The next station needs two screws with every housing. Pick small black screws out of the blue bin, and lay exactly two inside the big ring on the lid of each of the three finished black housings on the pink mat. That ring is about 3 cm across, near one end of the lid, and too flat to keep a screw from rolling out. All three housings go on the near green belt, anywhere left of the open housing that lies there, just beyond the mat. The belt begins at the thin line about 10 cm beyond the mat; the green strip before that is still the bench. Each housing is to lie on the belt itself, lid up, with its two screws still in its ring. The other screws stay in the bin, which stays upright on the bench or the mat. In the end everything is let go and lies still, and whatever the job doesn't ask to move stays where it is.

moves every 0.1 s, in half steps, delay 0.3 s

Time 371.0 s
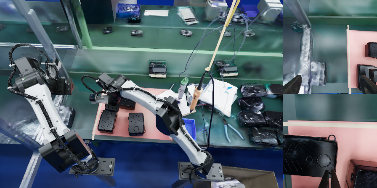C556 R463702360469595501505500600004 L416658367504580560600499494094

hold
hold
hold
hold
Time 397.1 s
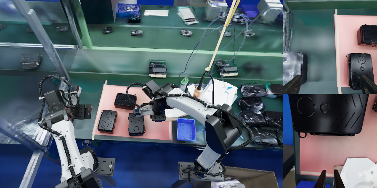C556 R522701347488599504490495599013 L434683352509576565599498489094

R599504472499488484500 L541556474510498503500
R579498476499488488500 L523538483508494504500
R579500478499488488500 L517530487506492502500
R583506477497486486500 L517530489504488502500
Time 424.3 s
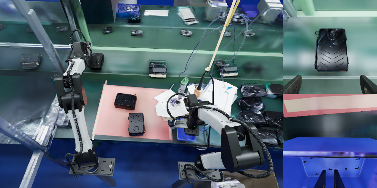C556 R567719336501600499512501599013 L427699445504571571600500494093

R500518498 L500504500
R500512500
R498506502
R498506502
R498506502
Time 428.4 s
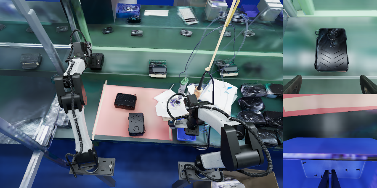C556 R567719336501600499512501599005 L427699445504571570600500494093

R451418475492500500500
R426440474492500500500
R419458477494504500500
R415474479492508498500
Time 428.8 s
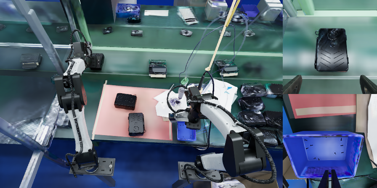C556 R564706339500600502510498599005 L427699445504571570600500494093

R441482483494510498500
R439480489496512500500
R431478492498510500500
R412476495500506502500
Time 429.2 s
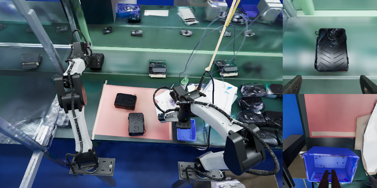C556 R551703337501600500505500600005 L427699445504571570600500494093

R432478494500508502500
R434478496500510502500
R424478500500508502500
R406478501
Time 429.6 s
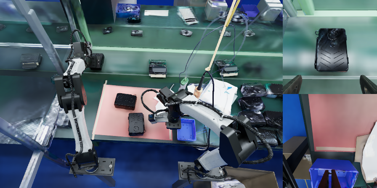C556 R540703337502600499505501600005 L427699445504571570600500494093

R428478498500506502500
R430480496500508502500
R426480498500506502500
R410482497
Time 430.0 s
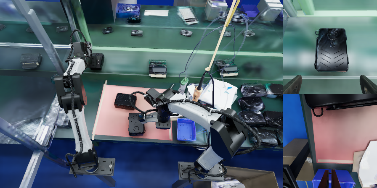C556 R529703337502600499504501600005 L427699445504571570600500494093

R432482494
R442482493
R450482493500506502500
R448482493
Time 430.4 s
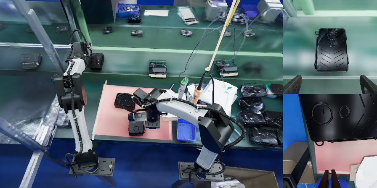C556 R516703338502600499504501600005 L427699445504571570600500494093

R453484491
R460482492498502500500
R468482494
R475482491
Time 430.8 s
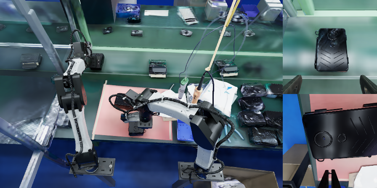C556 R508704339501600500504500600005 L427699445504571570600500494093

R479482487
R483482485
R483482487
R481482487
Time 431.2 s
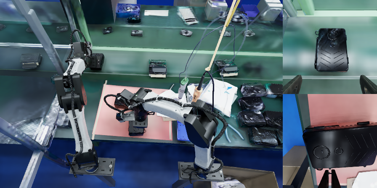C556 R503704340500600501504499600005 L427699445504571570600500494093

R483482487
R489482487
R495482484
R497482486
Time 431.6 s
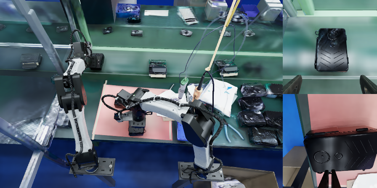C556 R501704340500600501504499600005 L427699445504571570600500494093

R497482486
R497480486
R497484488
R499490490
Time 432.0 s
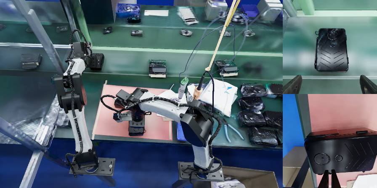C556 R500704340500600501504499600005 L427699445504571570600500494093

R502496494
hold
hold
hold
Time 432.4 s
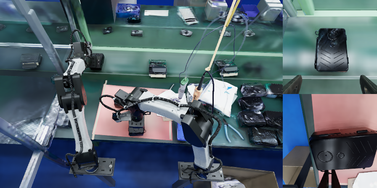C556 R500702338501600500505500600005 L427699445504571570600500494093

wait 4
R496510496
R494516494
R494522492
R494528492
R496530494
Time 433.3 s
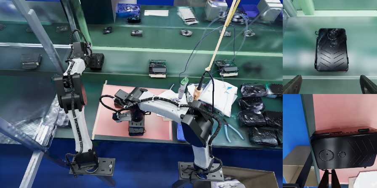C556 R500702338502600499505501600005 L427699445504571570600500494093

R498532496
R498532498
R498530500
R498524500
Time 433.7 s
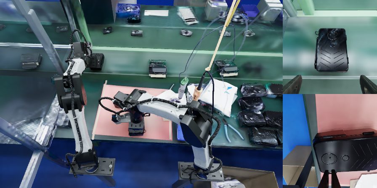C556 R499703337502600499505501600005 L427699445504571570600500494093

R498518500
R500516500
R500516498
R500516498
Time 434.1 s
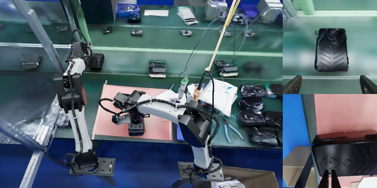C556 R499706337502600499505501600005 L427699445504571570600500494093

R500512498
R498506500
hold
hold
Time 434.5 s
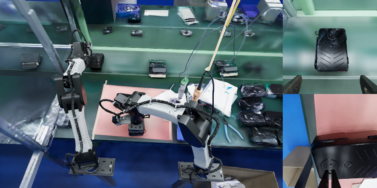C556 R499707336502600499505501600005 L427699445504571570600500494093

hold
hold
hold
R502498500500500500514 L513492481
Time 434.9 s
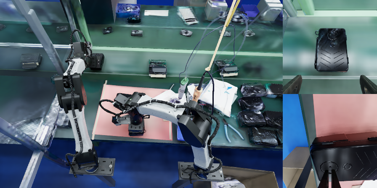C556 R499708337501600499505500600005 L427699445504571570600500494093

R502496500500500500508 L526486464502498500500
R500484500502500504500 L543478442
R498472502504500506500 L552452429506496502500
R498466502506500508500 L555418443516496503500
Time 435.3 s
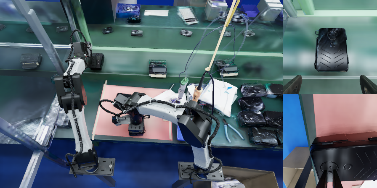C556 R499708337501600499505500600012 L427701445504572570600500494093

R498456502507500512500 L553408449520494503500
R496446504509500514500 L549422445520492501500
R496436504511500517500 L548444433514492501500
R498444504509500514500 L533458452512492499500
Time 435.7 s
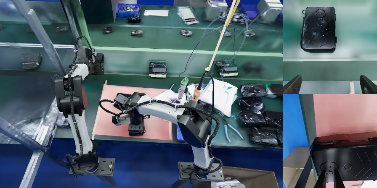C556 R499708337501600499505500600013 L435702433505575566600499493093

R512456503509500512500 L533460454512492499500
R528468504506500508500 L535460448514490501500
R540474506506500506500 L548464429512490501500
R529470510508500508500 L537460450514492499500
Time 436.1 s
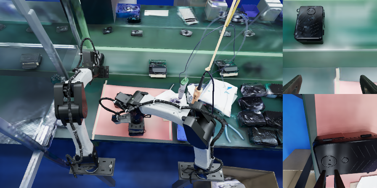C556 R498704337497600502505498600013 L442698424504574568600500494093

R539470518510500507500 L533458454516492499500
R553474523510500505500 L533466448514490499500
R569476524510502503500 L540474430512490499500
R549474523512500505500 L535470450512492499500
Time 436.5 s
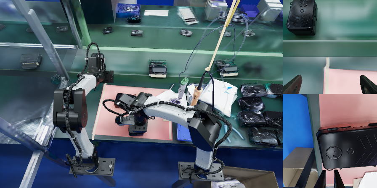C556 R503704334498600501506499600013 L450697415504573568600500494093

R553474525512498505500 L531468452514490499500
R563478524514496503500 L531472446514488499500
R584480527514498501500 L540480428512488499500
R563478524514498503500 L531478446512490499500
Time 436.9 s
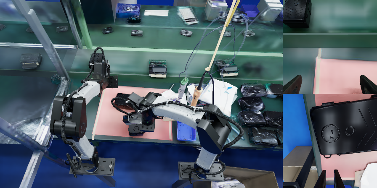C556 R512704335498600501508499600013 L457697406503572569600501495093

R562476527516496503500 L525476451512488497500
R568480526516496501500 L525480445512486497500
R588484527516498499500 L536484428510488499500
R566482526516498499500 L527482444510490499500
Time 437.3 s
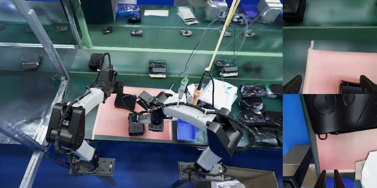C556 R522704336498600502510498600013 L464696398502571570600501495093

R557482525516496497500 L521484445510488499500
R555484523516494497500 L518494435506484500500
R571486522514496497500 L529500418506486500500
R555482521514496497500 L517496437504488500500
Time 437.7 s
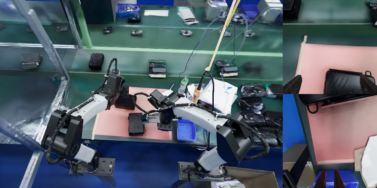C556 R532704337498600504512496599013 L472695390502569572600501496093

R553482523516496497500 L509498437504484500500
R557488521514496495500 L508500433504482502500
R573492520514498495500 L523506417502486502500
R557486519514496495500 L506504436502486502500
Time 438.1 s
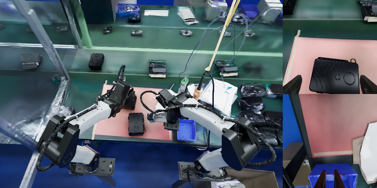C556 R540704338498600505512495599013 L479695381503567574600500496093

R553488519516494495500 L499508438502482502500
R557492521516494495500 L498512432504482504500
R569498520514496495500 L512514419504484504500
R555494519514496495500 L499510438502486504500
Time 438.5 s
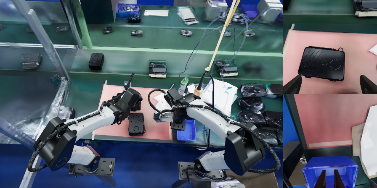C556 R547705339499600506513494599013 L487695372503567574600500497093

R547494519514494495500 L485512451504482504500
R541494520514494495500 L480516457504482506500
R545494520514496495500 L487520455504486506500
R541494518514496495500 L486524459502488508500
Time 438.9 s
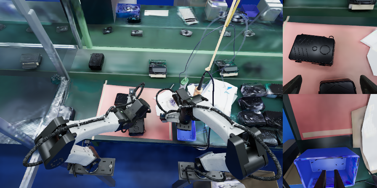C556 R555706339500600507514493599013 L494697363503567575600499497093

R535492516514494495500 L478526465501488510500
R531490516512494495500 L474524469501488512500
R529490516512496495500 L472522473503490512500
R527490515512498495500 L473518477503490512500
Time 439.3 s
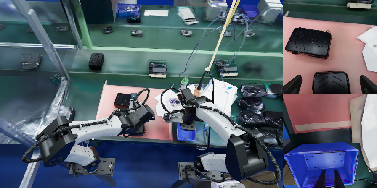C556 R560708340500600508514492599013 L497698357503566575600497499093

R523490513512498495500 L471514484503490510500
R525488513512498495500 L471516482503492512500
R529490514512498495500 L473516481503492512500
R529490512512498495500 L473514481503494512500
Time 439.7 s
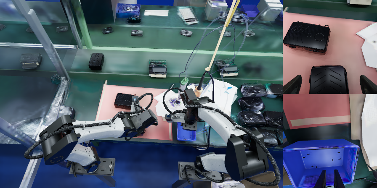C556 R562709340500600509513491599013 L498700354502566575600497501093

R523488511510498495500 L469512488503494512500
R517486511510496495500 L467508492505494512500
R515484511510498495500 L467508492505494512500
R515484511510498495500 L467508492505494512500
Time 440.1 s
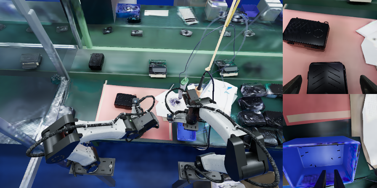C556 R564710341500600510514491599013 L499701353501567575600496501093

R515484511510498495500 L467508492503494512500
R513486511510498495500 L470506494503494512500
R511490509506498496500 L480502497502496508500
R506494506 L488498497
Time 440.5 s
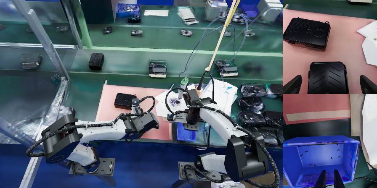C556 R564709341500599511513489599013 L498701352500566575600497502093

R504498504 L494498498
R500498504
R498498504 L502496500
L502496500
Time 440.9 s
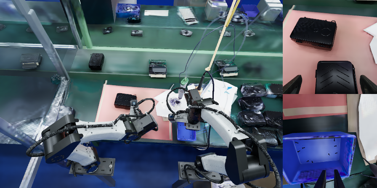C556 R566708342502599513512487598013 L495702352495565576600502504093

R498498502 L502496500
R498498502 L502496500
R498498502
R498498502
R498498502
hold
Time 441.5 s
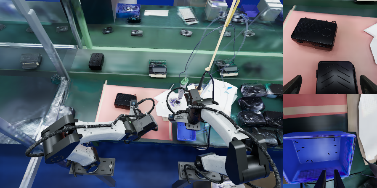C556 R566708342503599513511487598013 L495702352495565576600502505093

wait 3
R500514502
R502530502
R504544500
R508560494
R509566489
R508562494
R506546496
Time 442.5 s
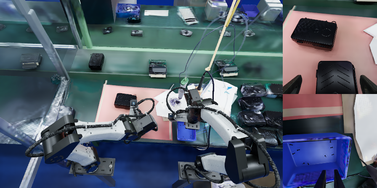C556 R566710343502599515512485598013 L495702352495565576600502505093

R504532496
R504522492
R503520488
R505522484494498500500
